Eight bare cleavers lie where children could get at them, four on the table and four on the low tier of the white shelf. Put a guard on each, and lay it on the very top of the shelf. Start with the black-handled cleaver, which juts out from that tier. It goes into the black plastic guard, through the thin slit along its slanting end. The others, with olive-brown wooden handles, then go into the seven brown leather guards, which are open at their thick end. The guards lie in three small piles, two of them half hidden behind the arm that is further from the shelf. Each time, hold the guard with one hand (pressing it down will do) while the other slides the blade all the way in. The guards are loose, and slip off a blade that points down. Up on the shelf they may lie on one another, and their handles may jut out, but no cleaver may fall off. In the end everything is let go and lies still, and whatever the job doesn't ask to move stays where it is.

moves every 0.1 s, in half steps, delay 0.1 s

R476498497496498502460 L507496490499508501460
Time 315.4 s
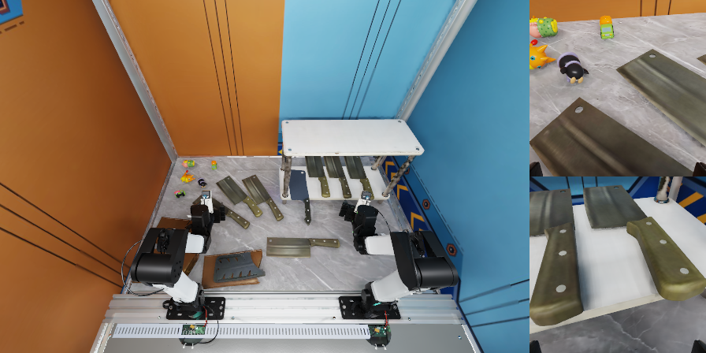C549 R595705386523533591597500475096 L430709389488539591599512508096

R450494495493494502460 L512492481497516500460
R410490491487490505473 L523482464496530502460
R392480490483492506492 L529470454497540503460
R381476490480494506500 L539468446496548504460
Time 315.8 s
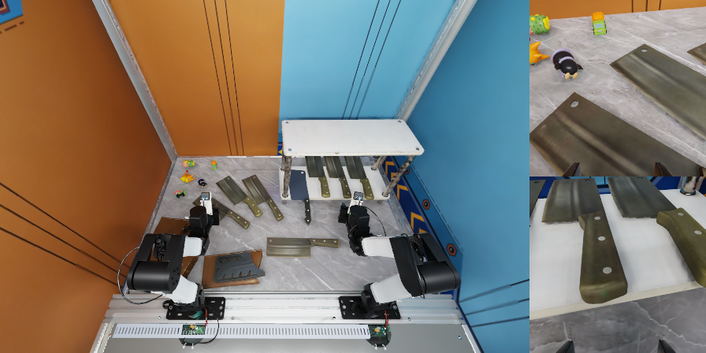C549 R581704385514538591599499485050 L432706385496540592599511500027

R382480486478498506500 L545478440492554506473
R387492477472500504500 L550488434486558506489
R391496473470500503500 L554494430485560508500
R400498475472502501500 L557496427485562508500
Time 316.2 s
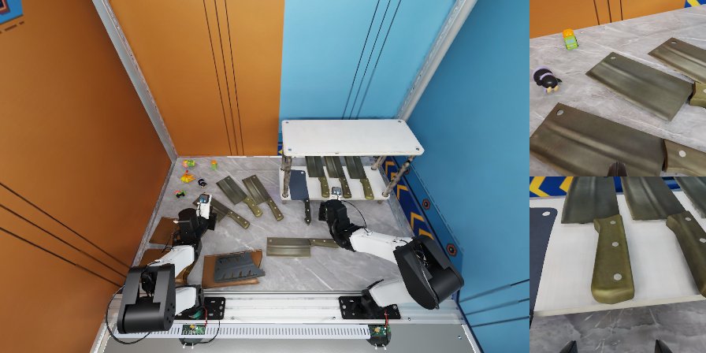C549 R556699384503546589600503495050 L437700377516541590596514477000

R410506476470502500500 L557492427486562506500
R433510478473504497500 L555482429489562506500
R451508482477506495500 L556472431492564506500
R483506486486508495500 L554468430495564506500
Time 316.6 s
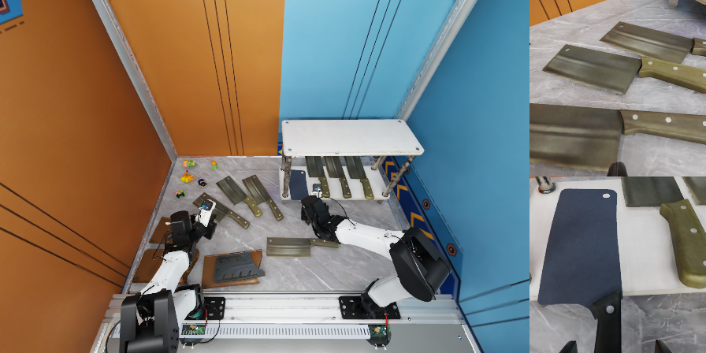C549 R540699381499556583600504499050 L443699367536547580586515452000

R501506490491508495500 L554470427495564506500
R513504495496508496500 L555470420495562506500
R511498500498508496500 L555468417495562506500
R510496501500506497500 L554464416497562506500
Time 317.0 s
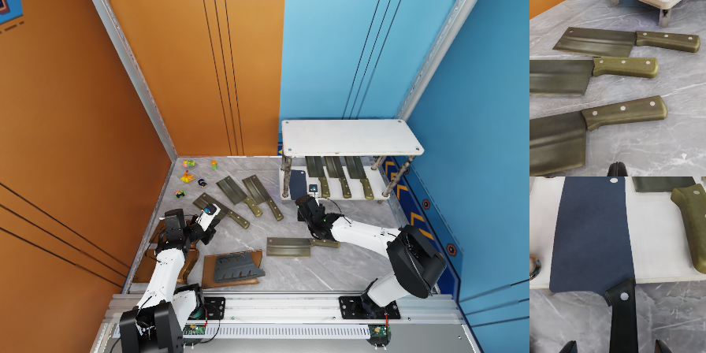C549 R539700380500559581600503498050 L450695358554552566570517430000

R509494503501506496500 L551464413496562504500
R509494503501506496500 L550466410497560503500
R509494503501506496500 L550468408497560503500
R507494501500506497500 L552466403497560503500
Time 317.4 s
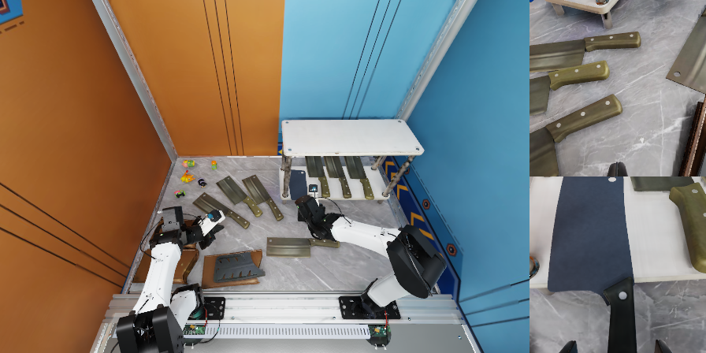C549 R539700380500559581600503497050 L455690347567556549547519414000

R506494503500506497500 L552462403499560501500
R506494503 L552460403499560501500
R506494503 L550460402497558500500
R504492504 L547460405497556500500
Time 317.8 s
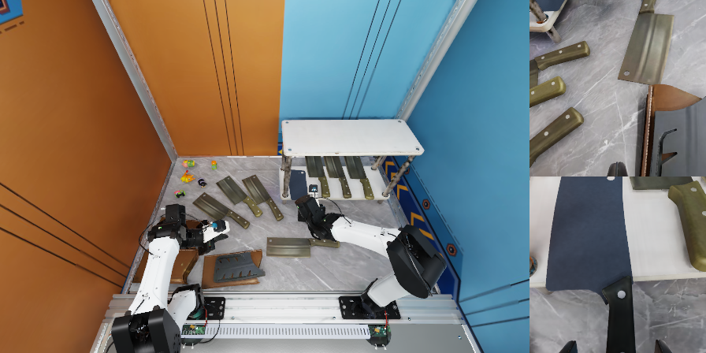C549 R540700380501560580600503497050 L462686336574560530521522405000

R504492504 L543460406497554500500
R504492504 L535466421497544497500
R504492504 L526472434496534499500
R504492504 L515480454496520499500
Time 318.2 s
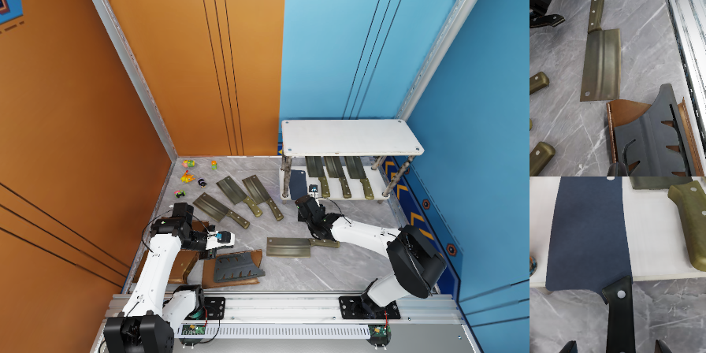C549 R540700380501560580600503497050 L467683325578561512497523403000

R504492504 L510482468497512497500
R503494503 L503484479497506497500
L504486481497504497500
L504484484
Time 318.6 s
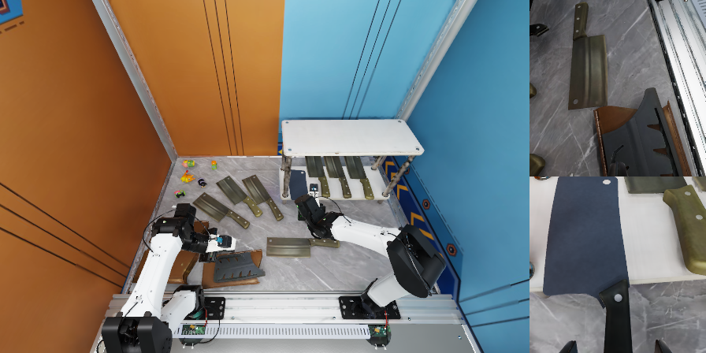C549 R540700380503559580600502495050 L468682323579561509493523403000

L505484486
L504484487
L504484487
L504484487
L504484487
L504484487
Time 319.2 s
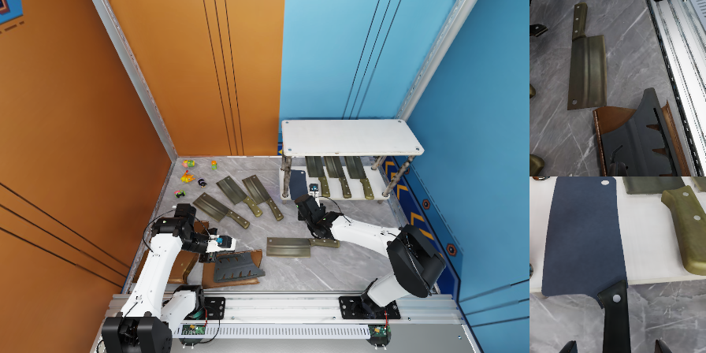C549 R540699380503559580600502495050 L468682323579561509493523403000

L504488487
L504492490
L504496493
L503496497
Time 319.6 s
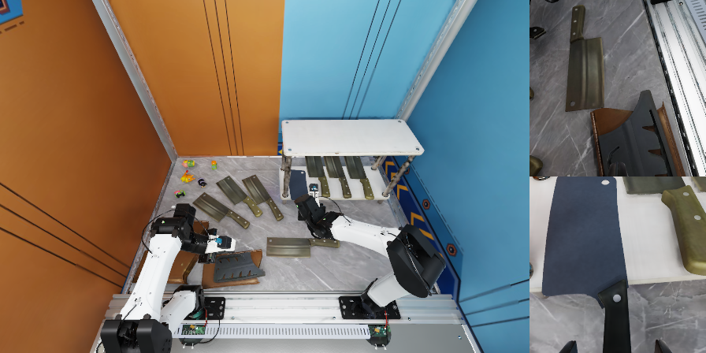C549 R540699380503559580600502495050 L468681321579561508493522403000

L503496497
L503496497
L503496500
L503496500
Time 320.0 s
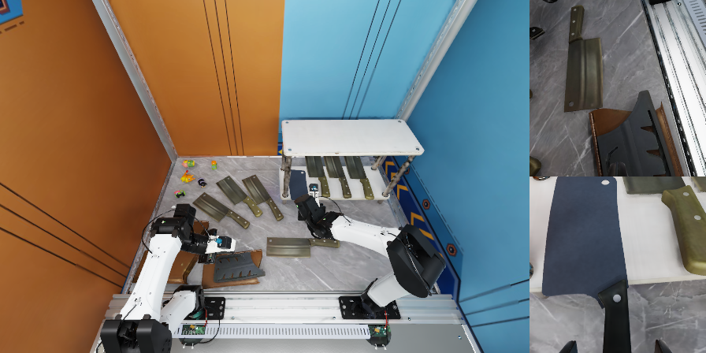C549 R540699380503559580600502495050 L468681321579561508492522403000

L503496500
L503496500
L503496500
L503496500
L503496500
L503496500
R500516511 L505520513507500501500
R499532521501498501500 L505544527516500504500
R498544528 L509582525516498506500
R498546528503496503500 L512610522512496508500
R501544520502496504500 L512620517506494508500
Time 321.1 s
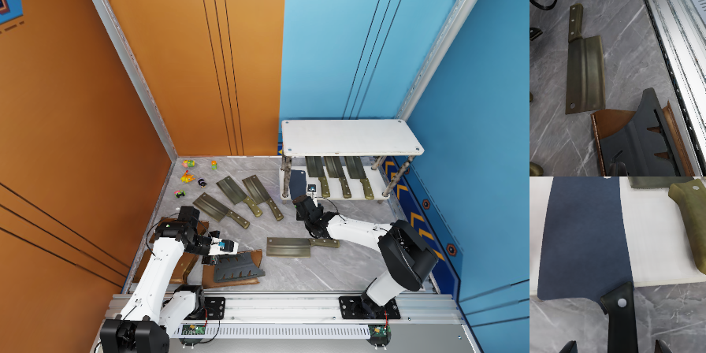C549 R539704383504559581600502494050 L471690321579561508489526404000

R500542511502494504500 L509618519506492508500
R502530504500494503500 L502600518503490508500
R501518501 L498584514502490507500
R503512500 L495562517502492507500
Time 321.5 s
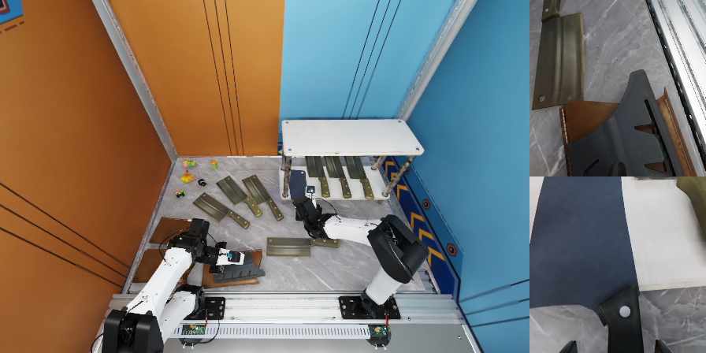C549 R539708385503558581600503495050 L472705320578562507490524403000

R503512497 L495550514503494506500
R504514496 L493540510502496507500
R504514496 L493538502499496507500
R505514494 L481550491492494517500
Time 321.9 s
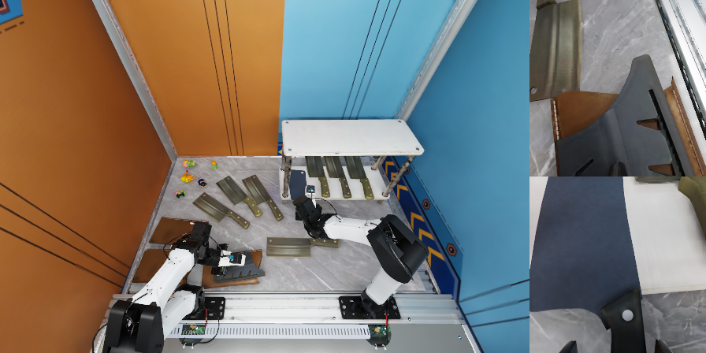C549 R539708385502558582600503495050 L473710321578562508490524403000

R505514494 L471568478487494526500
R505514494 L461580469481492535500
R505514494 L455584463480494539500
R505514494 L458572469484494535500
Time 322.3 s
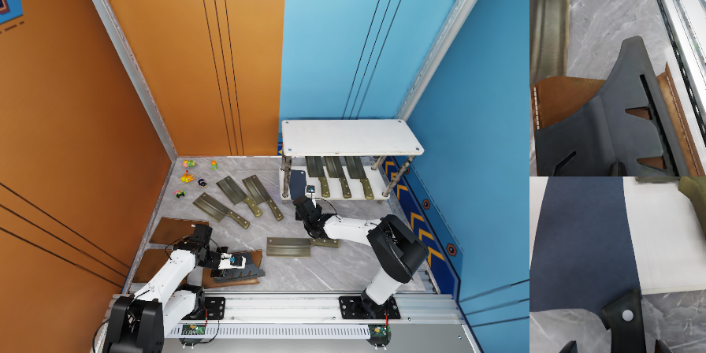C549 R539708385502558582600503495050 L471714319575566506490521403000

R504512496 L459566470484494535500
R503506497 L459564470486494533500
L459564470486494533500
L459564470484494532500
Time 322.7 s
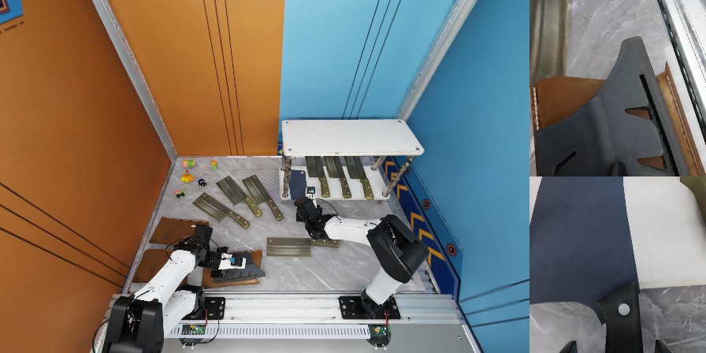C549 R539710385501559581600503496050 L471714319575566506490521403000

L459564470483494533500
L459564470483494533500
L459564470483494533500
L459564470483494533500
L459564470484494532500
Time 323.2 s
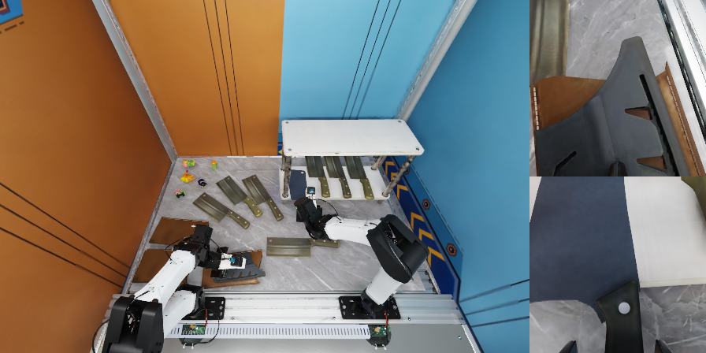C549 R540710385501559581600503497050 L471714319575566506490521403000

L459564470484494532500
R500498500501500501460 L456568468483494536500
R500498500501500501460 L452574464480494539500
R499498501501500501469 L449578461480494542500
R497498500501500501478 L446582458479494543500
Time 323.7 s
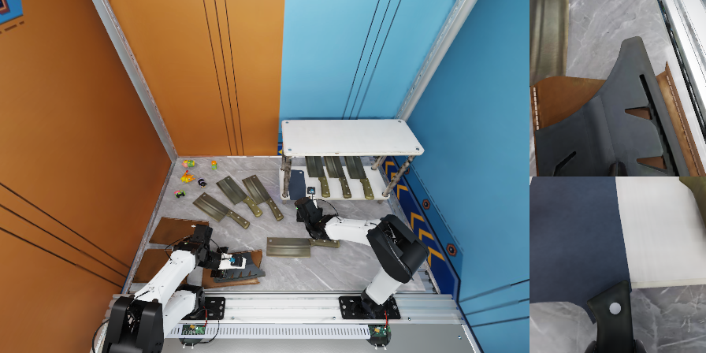C549 R540710385501559581600502496023 L471714319575566506490521403000

R497498500500500503478 L442586457478494545500
R497498500500500503477 L440588453476494549500
R500462500510496504490 L440588453476494549500
R503426497521494503490 L440588453476494549500
R520402478523484505490 L439588454478494548500
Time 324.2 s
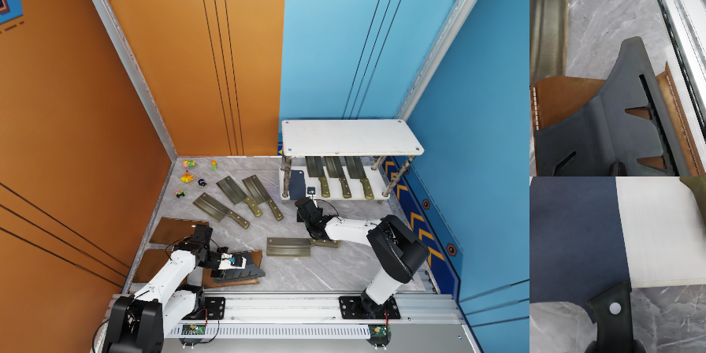C549 R541710383501559581600501499023 L471714319575566506490521403000

R533380468526478508490 L439588454478494548500
R561394455519472506490 L440588453478494548500
R580422449511468500490 L440588453478492548500
R586458440501460496490 L440588453478494548500
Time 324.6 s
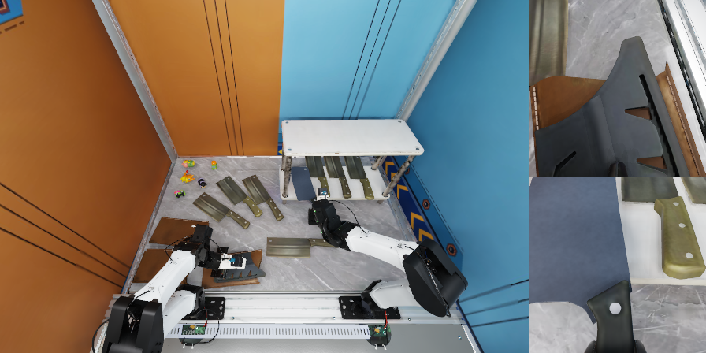C549 R552696376491552585600503509023 L471714319575566506490521403000

R578480433496452493490 L440588453478494548500
R566474444500454497490 L440588453475494548500
R555462456506458500490 L439588454475494548500
R527466457506450500490 L439588454475494548500
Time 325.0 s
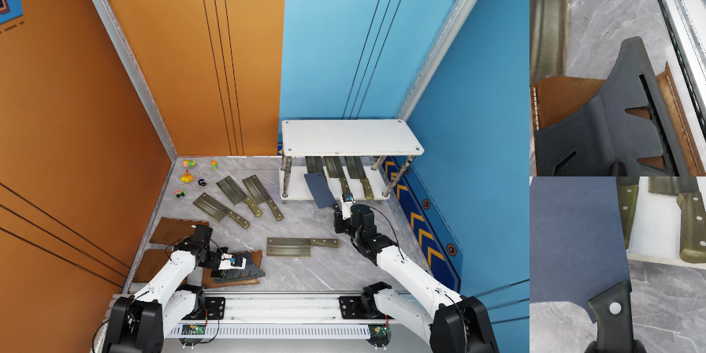C549 R571694367483556581598501519023 L471714319575566507490521403000

R507476452501438499490 L440588453475494548500
R482488445497428497490 L440588453478494548500
R470490445497422497490 L440588453478494548500
R453476451503420500490 L439588454478494548500
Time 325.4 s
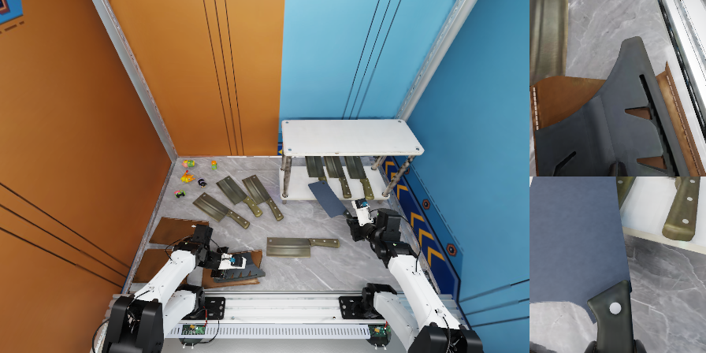C549 R578698359469563571592502539023 L471714319575566506490521403000

R446464461507420504490 L439588454478494548500
R439458468512422505490 L440588453478494548500
R435462470510424507490 L440586453478494548500
R430464470510426510490 L439588454478494548500
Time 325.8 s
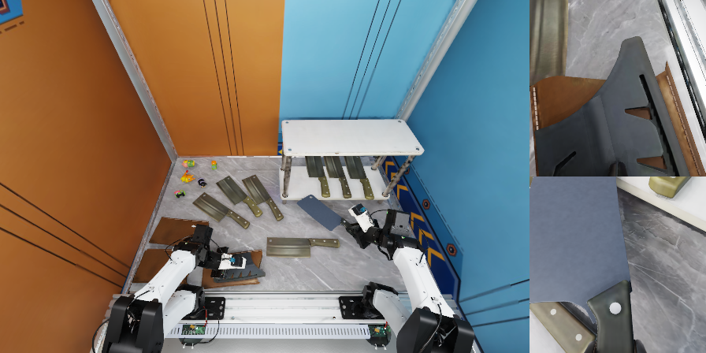C549 R573699353449566555575502566023 L471714319575566506490521403000

R428466471509430511490 L440588453478494548500
R427466473509432511490 L440588453478494548500
R424466473508434512490 L439588454478494548500
R423468472505436513490 L439588454478494548500
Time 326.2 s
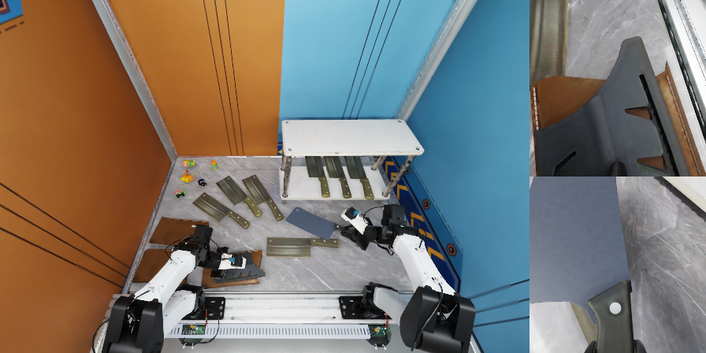C549 R566699350436567537551502586023 L471714319575566506490521403000

R423470472502438513490 L440588453478494548500
R423474472501440514490 L440588453476494549500
R420478472499440513490 L439588454478494548500
R418488473498446511490 L439588454478494548500
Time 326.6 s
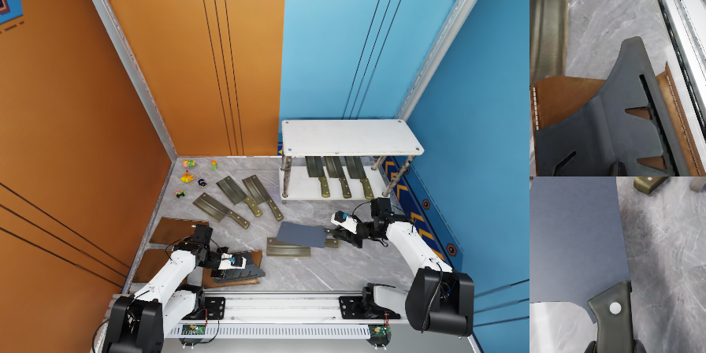C549 R556701348430569516523501597023 L471714319575566506490521403000

R417496475496452507490 L440588453478494548500
R429502480496466504490 L440588453476494549500
R440508488496480502490 L439588454478494548500
R463498499499492501490 L439588454478494548500
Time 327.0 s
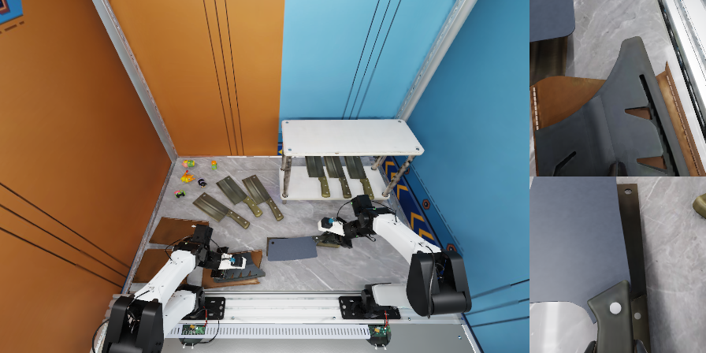C549 R545704344430571499501502600023 L471714319575566506490521403000

R477492501496500504490 L439588454478494548500
R487490496493502507490 L439588454478494548500
R488490492490502507490 L439588454478494548500
R488490489489502509490 L440588453476494549500
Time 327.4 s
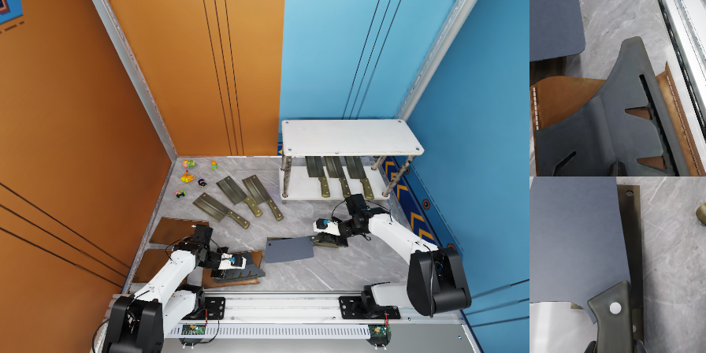C549 R544705345431572501500499600023 L471714319575566506490521403000

R487490488489500509490 L440588453478494548500
R487490488489500509490 L439588454478494548500
R488488486489500509490 L439588454478494548500
R488488486489500509490 L440588453478494548500
R487488485489500509490 L440588453478494548500
R487488485489500509490 L439588454478494548500
R487488485489500509490 L439588454478494548500
R488488486489500509490 L439588454478494548500
R488488486489500509490 L440588453476494549500
R487488485489500509490 L440588453476494549500
R487488485489500509490 L439588454478494548500
R487488485489500509490 L439586454478494548500
R488488486489500509490 L440588453478494548500
R488488486489500509490 L440588453478494548500
R487488485489500509490 L439588454478494548500
R487488485489500509490 L439586454478494548500
R487488485489500509490 L440588453478494548500
R488488486489500509490 L440588453478494548500
R488488486489500509490 L439588454478494548500
R487488485489500509490 L439588454478494548500
R487488485489500509490 L440588453478494548500
R487488485489500509490 L440588453476494549500
R488488486489500509490 L439588454478494548500
R488488486489500509490 L439588454478494548500
R487488485489500509490 L440588453478494548500
R487488485489500509490 L440588453476494549500
R487488485489500509490 L440588453478494548500
R488488486489500509490 L439588454478494548500
R487488485489500509490 L439588454478494548500
R487488485489500509490 L439588454478494548500
R487488485489500509490 L440588453478494548500
R488488486489500509490 L440588453476494549500
R488488486489500509490 L439588454478492548500
R488488486489500509490 L439588454478494548500
R488488486489500509490 L440588453478494548500
R488488486489500509490 L440588453478494548500
R488488486489500509490 L439588454478494548500
R488488486489500509490 L440588453478494548500
R488488489492500509490 L440588453478494548500
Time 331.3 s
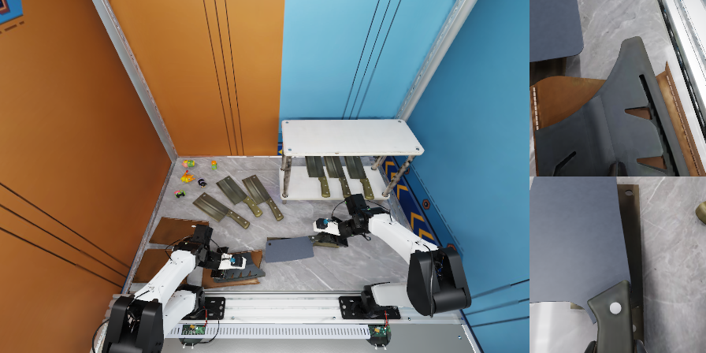C549 R544705345431572500501501600023 L471714319575566506490521403000

R490488493495500509490 L439588454476494549500
R491490497497500506490 L439588454478494548500
R493492499 L439588454478494548500
R494492500 L440588453478494548500
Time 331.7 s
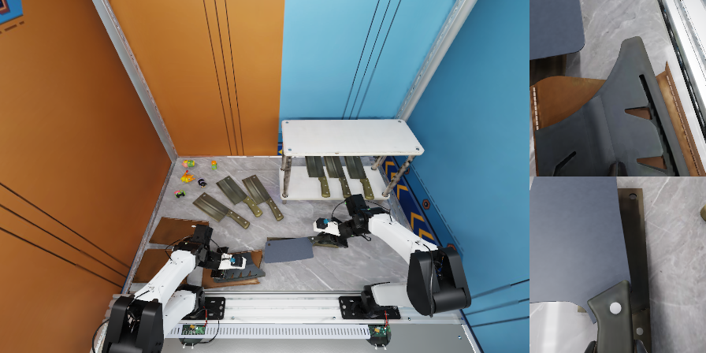C549 R544705344430571499501503600023 L471714319575566506490521403000

R493492499 L440588453476494549500
R494492500 L440588453476494549500
R494492500 L439588454478494548500
R494492500 L439588454478494548500
R483494501500496506490 L439588454478494548500
R472498504500494506490 L440588453476492549500
R463502504500494506490 L440588453476494549500
R462502511500494506490 L439588454478494548500
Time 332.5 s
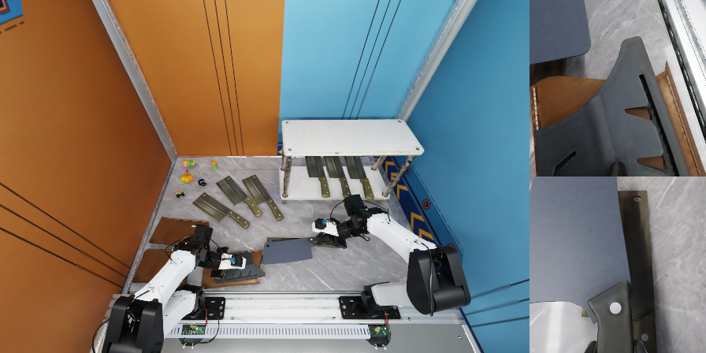C549 R541706343429571495499506600023 L471714319575566506490521403000

R464502513503496506490 L439588454478494548500
R464504513503496506490 L440588453478494548500
R472498515506496505490 L440588453476494546500
R484496515506498505490 L439588454476494546500
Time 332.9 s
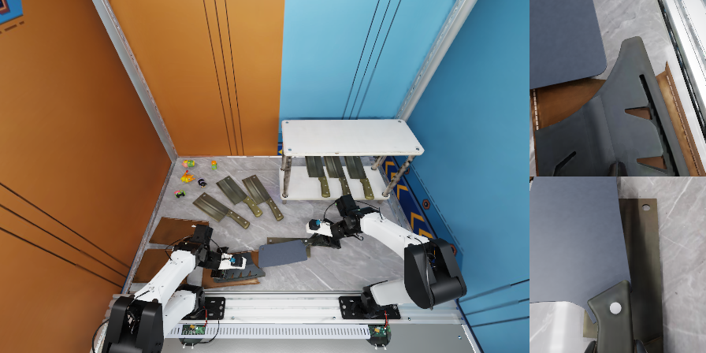C549 R536707342429570492496508600023 L471714319575566506490521403000

R492494514504500504490 L439588454478494548500
R492492512507500504490 L440588453476494546500
R492492512507500504490 L440586453476494546500
R492492512507500504490 L440588453476494546500
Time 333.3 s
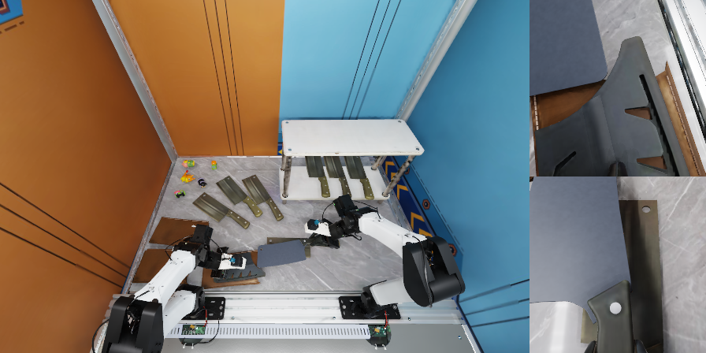C549 R536708343429570492497508600023 L471714319575566506490521403000

R493492510506498503490 L440586453476494546500
R493492507504498504490 L440588453476494546500
R493492507504498504490 L440588453476494546500
R493492507504498504490 L440588453476494546500
R493492507504498504490 L440586453476494546500
R493492507506498503490 L440588453476494546500
R495492509506498503490 L440588453476494546500
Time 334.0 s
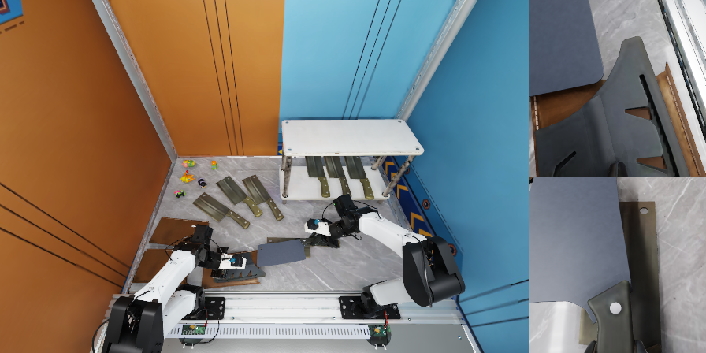C549 R536708343429570492497508600023 L471714319575566506490521403000

R495494509 L440588453476494546500
R495494509 L440588453476494546500
R496494507 L440588453476494546500
R496494507 L440588453476494546500
R496494507 L440588453476494546500
R496494507 L440588453476494546500
R496494507 L440588453476494546500
R496494507 L440588453476494546500
R496494507 L440588453476494546500
R497496506 L440588453476494546500
R497498503 L442588451476494546500
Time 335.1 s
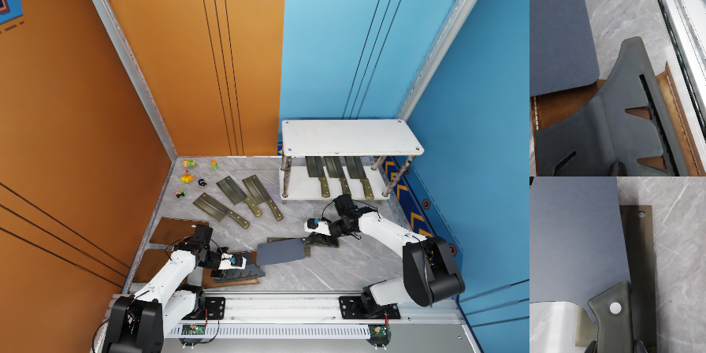C549 R535707344428569493496506600023 L471714319575566506490521403000

L440588453476494546500
L440588453476494546500
L440588453476494546500
L440586453476494546500
R504500493501504499490 L440588453476494546500
R506498484503510497490 L440588453476494546500
R509498478504514496490 L440588453476494546500
R513502474504516493490 L440588453476494546500
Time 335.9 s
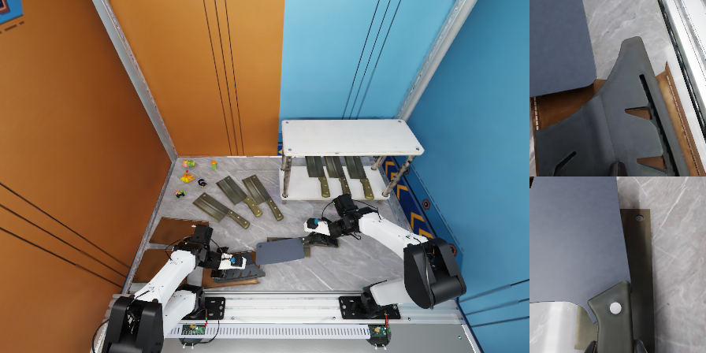C549 R534705343427568496498504600023 L471714319575566506490521403000

R515510484501514493490 L440586453476494546500
R515516492500512492490 L440588453476494546500
R514518499498510490490 L440588453476494546500
R516518501500508492490 L440588453476494546500
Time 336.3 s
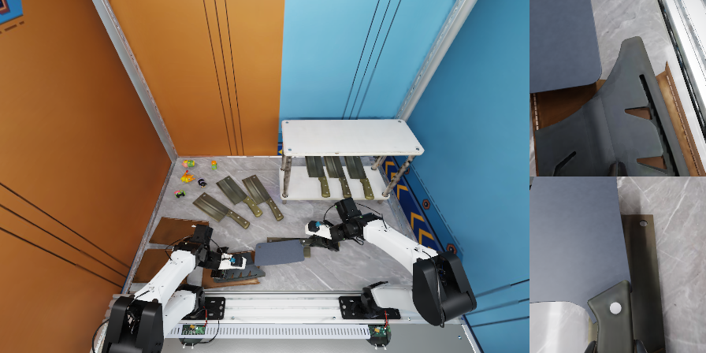C549 R534704341426568498501504600023 L471714319575566506490521403000

R514516499501508490490 L440588453476494546500
R514516499501506490490 L440588453476494546500
R514516499501506490490 L440588453476494546500
R514516499503506491490 L440588453476494546500
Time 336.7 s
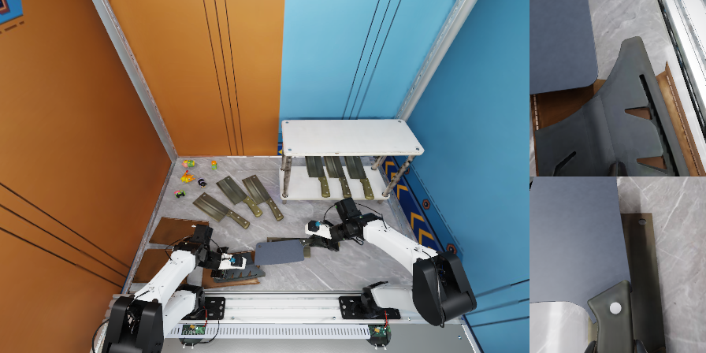C549 R535704341427568498501504600023 L471714319575566506490521403000

R514516499503506491490 L440588453476494546500
R514516499503506491490 L440588453476494546500
R513516498500506492490 L440586453476494546500
R513516498500506492490 L440588453476494546500
R513512498501506493490 L440588453476494546500
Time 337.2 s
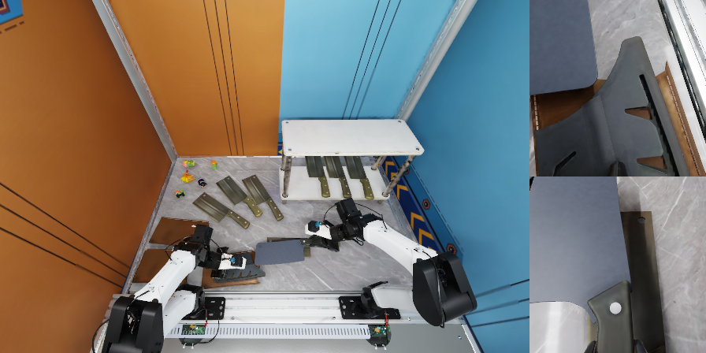C549 R535705341427569499502504600023 L471714319575566506490521403000

R511510500501504493490 L440588453476494546500
R510510498501504493490 L440588453476494546500
R508510500500504494490 L440588453476494546500
R508510500500504494490 L440588453476494546500
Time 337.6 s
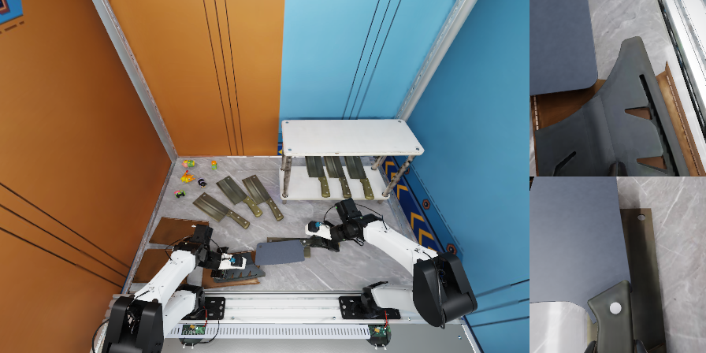C549 R535705341428569499502504600023 L471714319575566506490521403000

R508508500501504496490 L440588453476494546500
R508508500501504496490 L440588453476494546500
R508508500501504496490 L440588453476494546500
R508508500500504494490 L440588453476494546500
R508508500500504494490 L440586453476494546500
R508508500 L440588453476494546500
R507508498 L440588453476494546500
R507506498 L440588453476494546500
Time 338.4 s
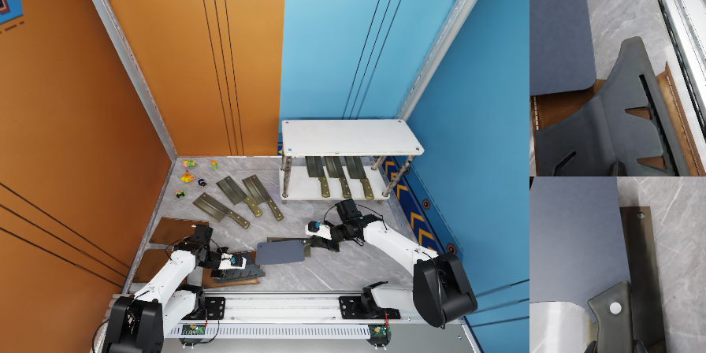C549 R536706341428570500503503600023 L471714319575566506490521403000

R507506498 L440588453476494546500
R507506498 L440588453475494548500
R507506498 L440588453475494548500
R507506498 L440588453476494546500
R506506500 L439586454478494548500
R504504498 L440588453476494546500
R501504499 L440588453476494546500
L439588454478494548500
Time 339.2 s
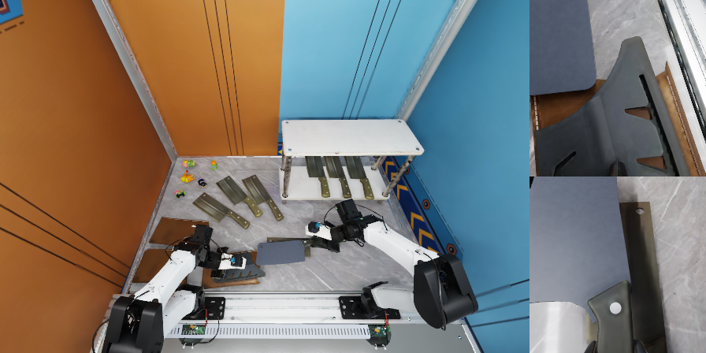C549 R536706341429571501504503600023 L471714319575566506490521403000

L440588453476494546500
L440588453476494546500
L440588453478494548500
R500504500 L440588453476494546500
R500506500497500500490 L439588454478494548500
R500506500 L440588453476494546500
R500504500 L440588453476494546500
R500504500 L439588454478494548500
R500504500 L440588453478494548500
R500504500 L440588453476494546500
R500504500 L439588454476492546500
R499504499 L440588453478494548500
L440588453476494546500
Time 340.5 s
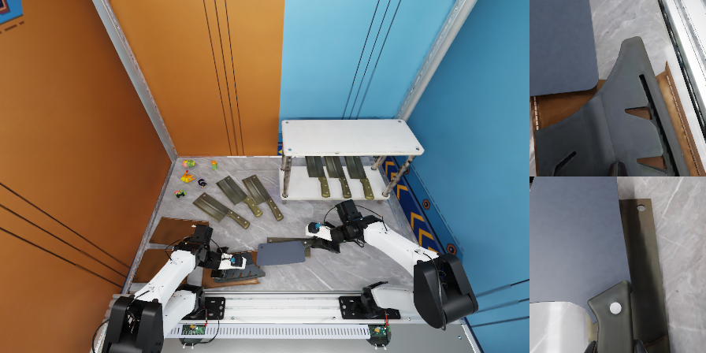C549 R536707340430571500504504600023 L471714319575566506490521403000

L440588453476494546500
L440588453478494548500
L440588453475494548500
R494500497500496500490 L439588454476492546500
R488500492500494500490 L439588454478494548500
R485500489500492500490 L440588453478494548500
